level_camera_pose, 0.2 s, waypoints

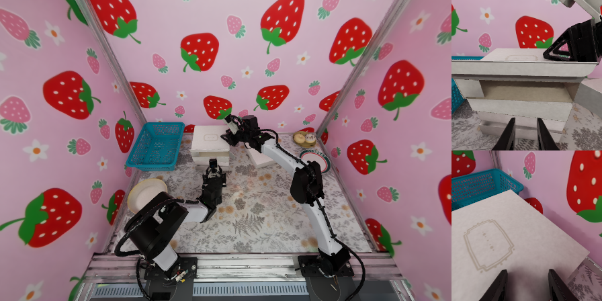R -4 610 617, -72 42 55, 60 -1 80, 45. L -58 638 440, -7 8 99, 100 0 7, 24. Camera 798, 0 77 64, 100 0 0
R499652404428542555560499580045 L485660360493508599600500507024

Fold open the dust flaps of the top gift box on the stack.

R499655404429545554561500579046 L480662360467510594594500533024
